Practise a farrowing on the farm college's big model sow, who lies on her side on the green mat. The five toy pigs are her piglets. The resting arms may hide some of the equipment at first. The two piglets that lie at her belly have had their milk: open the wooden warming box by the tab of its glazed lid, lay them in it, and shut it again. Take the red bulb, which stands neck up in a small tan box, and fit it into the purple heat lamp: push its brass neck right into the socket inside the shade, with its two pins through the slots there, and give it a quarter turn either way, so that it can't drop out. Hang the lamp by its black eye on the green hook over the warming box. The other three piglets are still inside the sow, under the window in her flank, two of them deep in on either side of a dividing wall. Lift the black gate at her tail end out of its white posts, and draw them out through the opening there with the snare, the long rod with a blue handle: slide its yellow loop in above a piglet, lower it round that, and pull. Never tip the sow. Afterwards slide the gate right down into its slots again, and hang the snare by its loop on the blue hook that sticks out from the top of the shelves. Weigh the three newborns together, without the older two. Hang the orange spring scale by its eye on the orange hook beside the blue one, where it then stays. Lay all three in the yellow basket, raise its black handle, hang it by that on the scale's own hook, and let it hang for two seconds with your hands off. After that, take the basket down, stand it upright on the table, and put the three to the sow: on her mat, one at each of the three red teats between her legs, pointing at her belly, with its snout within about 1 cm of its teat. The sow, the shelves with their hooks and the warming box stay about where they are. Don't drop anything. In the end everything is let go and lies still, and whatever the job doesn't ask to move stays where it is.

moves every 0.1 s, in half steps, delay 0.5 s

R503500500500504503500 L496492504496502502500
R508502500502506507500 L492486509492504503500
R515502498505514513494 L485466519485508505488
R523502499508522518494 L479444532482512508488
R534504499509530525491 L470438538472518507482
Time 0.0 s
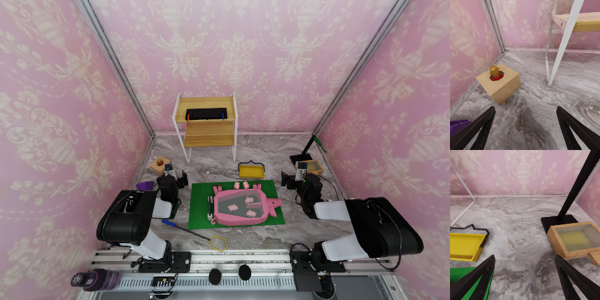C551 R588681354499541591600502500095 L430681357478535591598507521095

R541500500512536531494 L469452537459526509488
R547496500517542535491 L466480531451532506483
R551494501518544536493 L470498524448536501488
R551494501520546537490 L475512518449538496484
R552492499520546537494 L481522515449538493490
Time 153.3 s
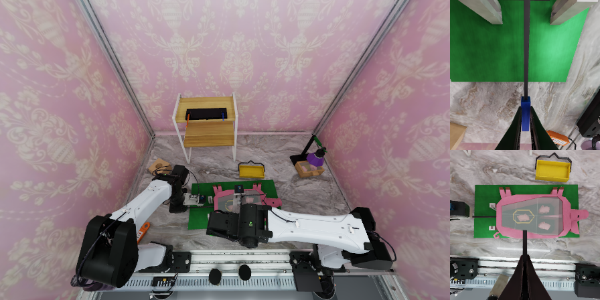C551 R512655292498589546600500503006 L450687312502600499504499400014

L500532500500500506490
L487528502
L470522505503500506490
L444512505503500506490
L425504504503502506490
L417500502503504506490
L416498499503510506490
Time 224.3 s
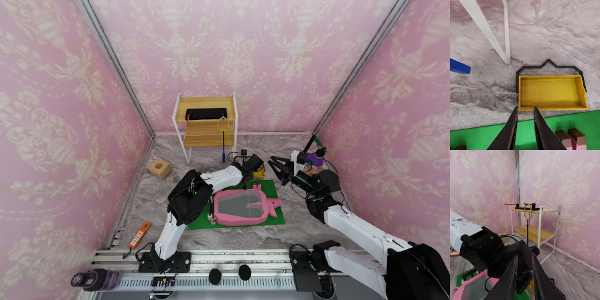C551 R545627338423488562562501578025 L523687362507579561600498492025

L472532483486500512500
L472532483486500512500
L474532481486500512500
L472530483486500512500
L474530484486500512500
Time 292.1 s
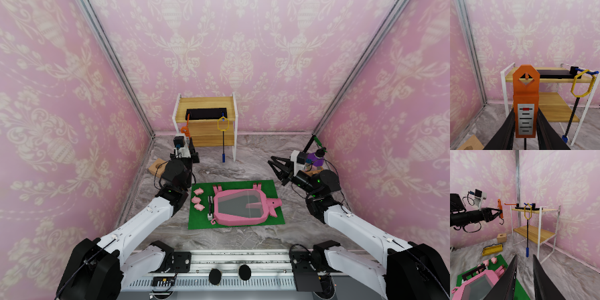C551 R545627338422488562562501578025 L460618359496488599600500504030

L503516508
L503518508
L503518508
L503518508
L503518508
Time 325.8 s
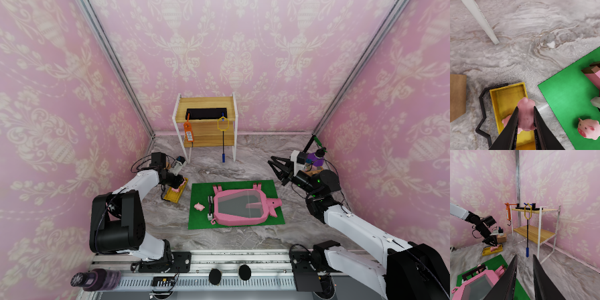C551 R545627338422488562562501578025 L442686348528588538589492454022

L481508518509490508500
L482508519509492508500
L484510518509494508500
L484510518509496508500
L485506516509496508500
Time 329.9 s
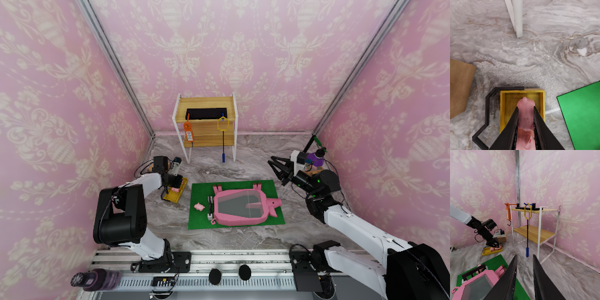C551 R545627338422488562562501578025 L437694351518588544596494472022

L490506507503498506510
L490500507506498505500
L489498509506498505500
L489498509506498505500
L489482509505498507500
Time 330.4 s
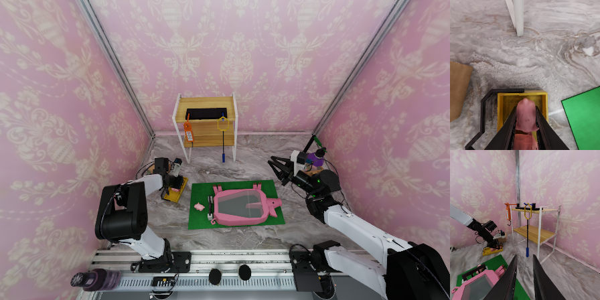C551 R545627338422488562562501578025 L437697352518587546596495472033

L490468507503498506500
L490444507505500507500
L490418510506502505500
L499412501512514505500
L507426490512528505500
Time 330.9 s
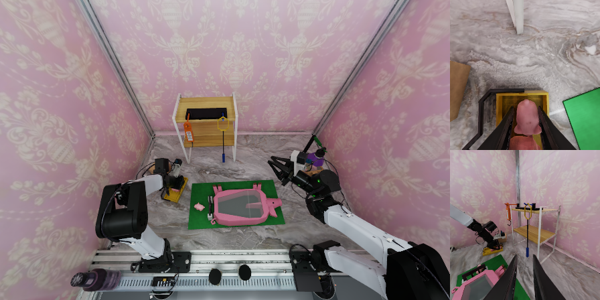C551 R545627338422488562562501578025 L437698352518587546596495472038

L520452470507542504500
L524468462506552503500
L525472461509556503500
L528470461510558501500
L530470459511560500500
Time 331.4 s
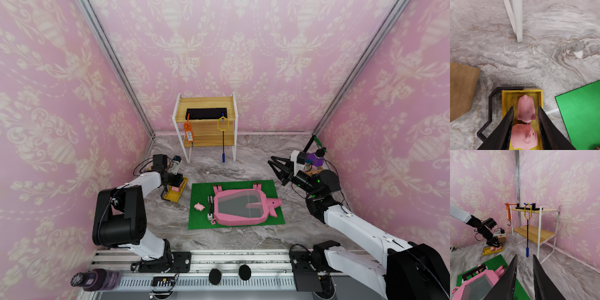C551 R545627338422488562562501578025 L438690352519587545595496469038

L532474456511562500500
L531476455511562500500
L534476455513562498500
L534476455511562497500
L531476455511562497500
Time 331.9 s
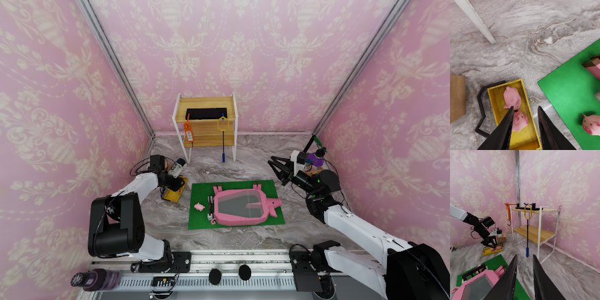C551 R545627338422488562562501578025 L442687345531587538583495444038

L531478455513562495505
L531480458511562494505
L532484459510560493505
L532488459508560491500
L532494459505556491500
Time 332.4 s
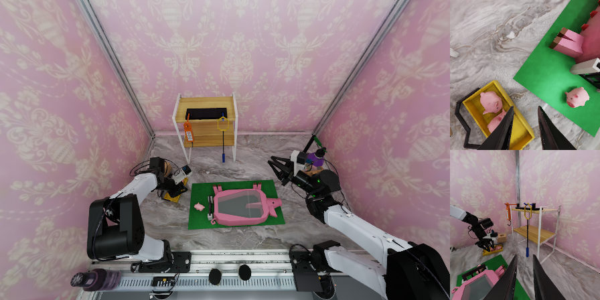C551 R545627338422488562562501578025 L448687336544586526558494419038

L532496459505554491500
L531494461505550491505
L528492464505546491505
L524492468505542491500
L522492471504538493500
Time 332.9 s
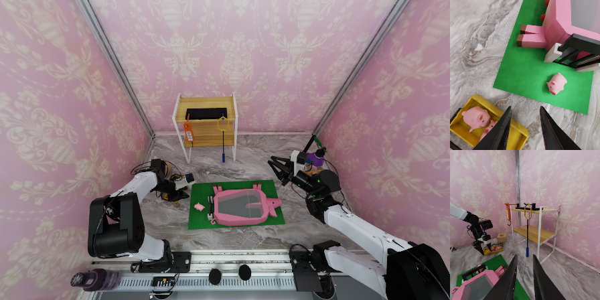C551 R545627338422488562562501578025 L453686329553584512528496404044

L516490480501528493500
L515490481501524493500
L513490483501522493500
L513488483501518493500
L513490483500518494500
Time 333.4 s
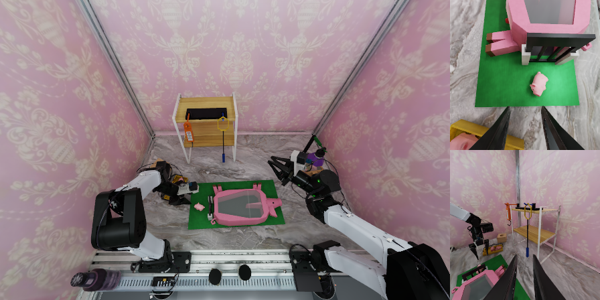C551 R545627338422488562562501578025 L458687322557582498501497400048

L513490483498518493500
L512490484498516493500
L511490485498514493500
L510488490500510494500
L508488491498508496500
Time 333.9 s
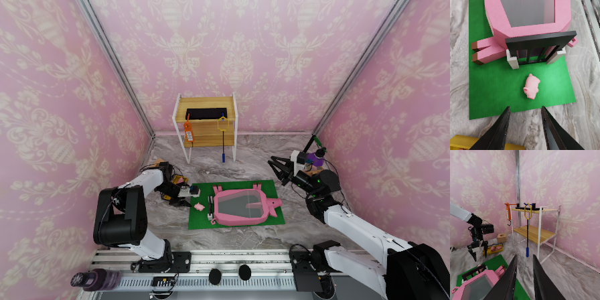C551 R545627338422488562562501578025 L459688320557582492488498401048

L507488493498504496500
L505488494497504494500
L505488494497504494500
L505488494498504496500
L505488494
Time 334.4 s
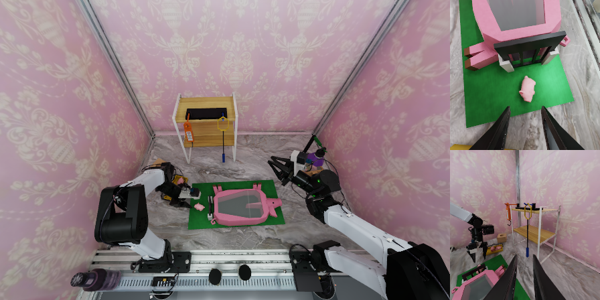C551 R545627338422488562562501578025 L460688318557581488481499402048

L505488494
L505488494
L505488494
L504488496
L503490497
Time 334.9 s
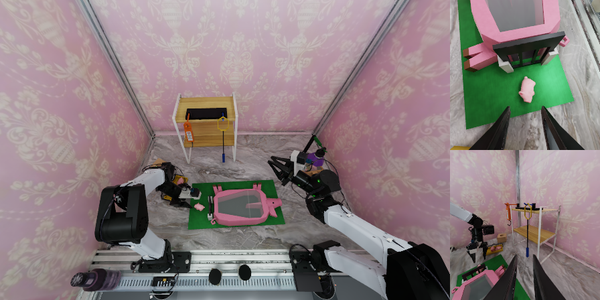C551 R545627338422488562562501578025 L461688318557581488480499402048

L503492497
L501494499
L501496499
L500496500
L500496500
L500496500
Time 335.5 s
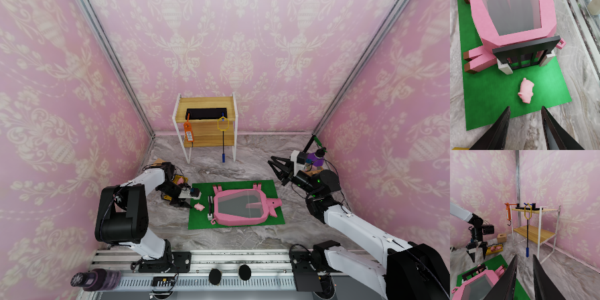C551 R545627338422488562562501578025 L461687317558580486479498402048

L500496500
L500496500
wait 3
L508508500500502500500
L515520498500504500500
L523532496500506500500
L525542496
L524548492497502500500
L522548493
L520544496
L518542498
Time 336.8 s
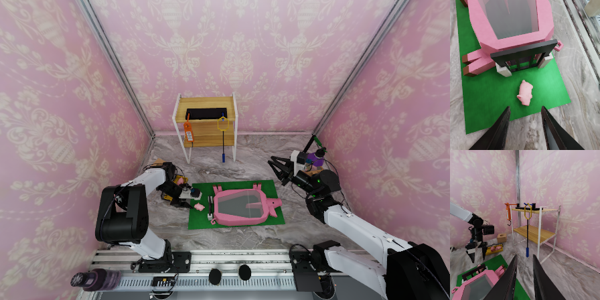C551 R545627338422488562562501578025 L463687317558580485477499403048

L515538498
L513534498
L507528498497494500495
L504522498497494500495
L503518497496496502495
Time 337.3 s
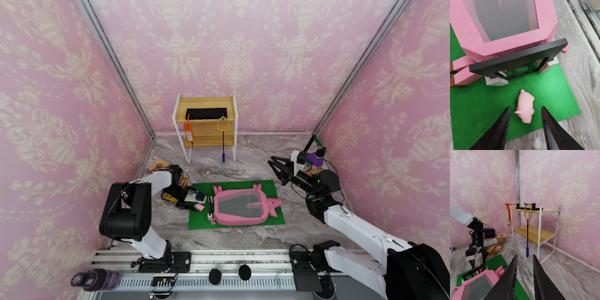C551 R545627338422488562562501578025 L467693316558580483473500404048

L501518496496496502495
L501516493496496502495
L500516494496496502495
L501516493494496500495
L500516494494498500495
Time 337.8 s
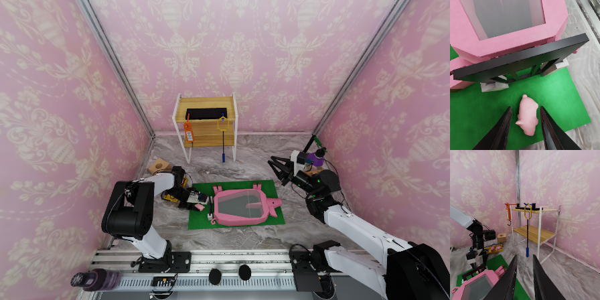C551 R545627338422488562562501578025 L469695316558580485474501404044

L500516492494498500495
L498516493496498502495
L500514494496498502495
L500514494496498502495
L500514494496498502495
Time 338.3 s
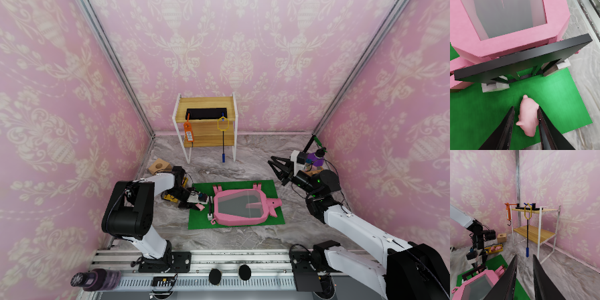C551 R545627338422488562562501578025 L469695316558580485474501403035

L500514494496498502495
L500514494496498502495
L500514494496498502495
L500512494497498500495
L500508494497498500495
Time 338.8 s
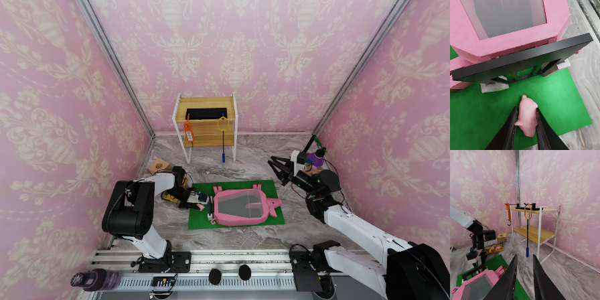C551 R545627338422488562562501578025 L469696316558580485474500403027

L493494496499498501509
L486480498
L473458502499496501500
L463434504499494501500
L455436513501480501500
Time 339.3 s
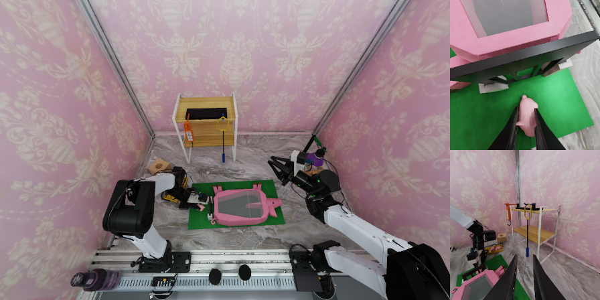C551 R545627338422488562562501578025 L469696316558580484474500403023

L454448515501468501500
L455468510499458501500
L458480510497450500500
L461486513499446499500
L461486521501444499500
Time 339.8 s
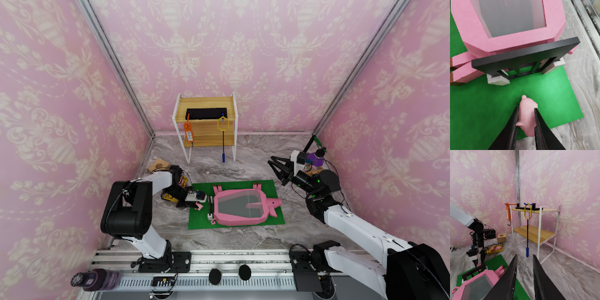C551 R545627338422488562562501578025 L466692317559579485478498402023

L460484531504442498500
L459484533504442498500
L457484534506440500500
L457484534506440500500
L456482536506440500500
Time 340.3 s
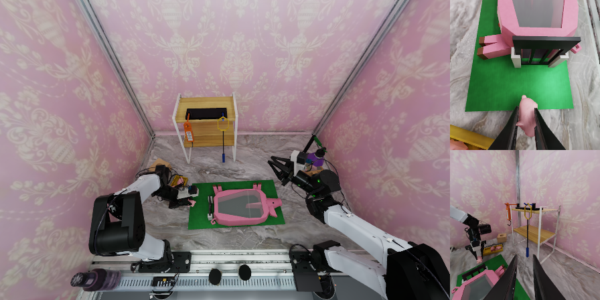C551 R545627338422488562562501578025 L458688319560580501505497400023

L452484537506440500500
L449486537506440503500
L446488537504438504500
L443486538506438505500
L441486538506438505500
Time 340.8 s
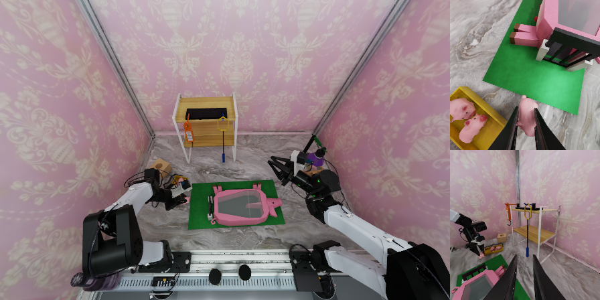C551 R545627338422488562562501578025 L451686322557580521540496408023

L439486536506440508500
L442486536506442508500
L443486535506444508500
L442486533507446510500
L446484532507452510500
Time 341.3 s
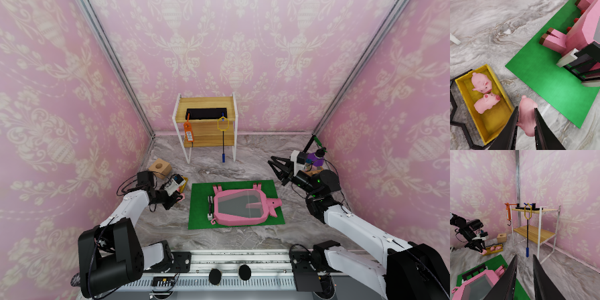C551 R545627338422488562562501578025 L444685326548579538569493428023

L447484530509454511500
L452488529510462510500
L457494526510466510500
L464500524510476510500
L470502521510482510500
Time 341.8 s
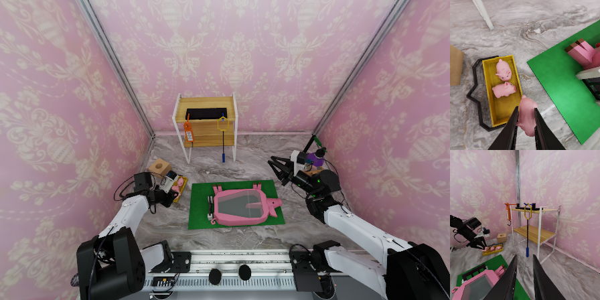C551 R545627338422488562562501578025 L438685329534581548587492452023

L472504521512488511500
L475506518510490510500
L477506519509492511500
L477506519509492511500
L477502519509494511500
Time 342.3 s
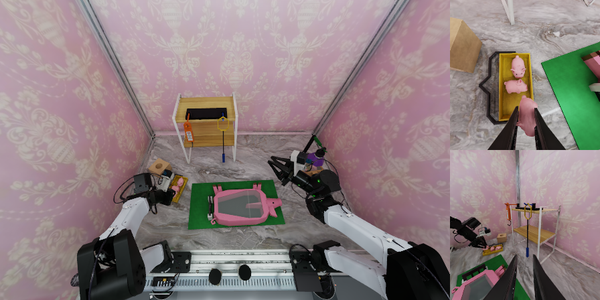C551 R545627338422488562562501578025 L434686331525581553594492468023

L478500518509494511500
L479494516510494510500
L479492516510494510500
L479492516509494511500
L479490516509494511500
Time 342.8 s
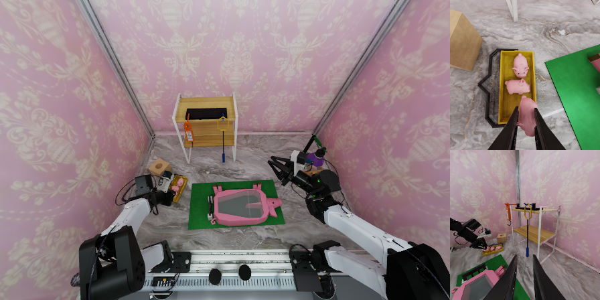C551 R545627338422488562562501578025 L433689331524581554595492470023

L479490516509494511500
L479490516509494511500
L479490516509494511500
L481490515507494510500
L479490514509494508500
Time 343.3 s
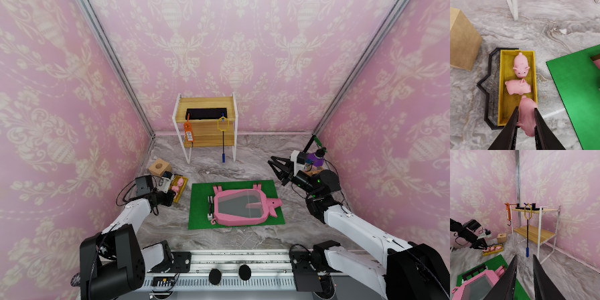C551 R545627338422488562562501578025 L433690331523581554595493470023

L481490515509494508500
L481490515509494508500
L481490515509496508500
L481490515509496508500
L481490515507496510500
L481490515507496510500
L481490515509496508500
L481490515509496508500
L481490515507496510500
L482490516509496508500
L481490515509496508500
L481490515507496510500
L481490515507496510500
L481490515509496508500
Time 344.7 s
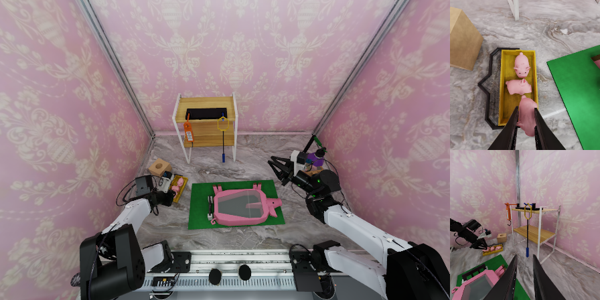C551 R545627338422488562562501578025 L433690331523581554595493470023

L481490515509496508500
L481490515509496508500
L482490516510496510500
L481490515507496510500
L483492512507496510500
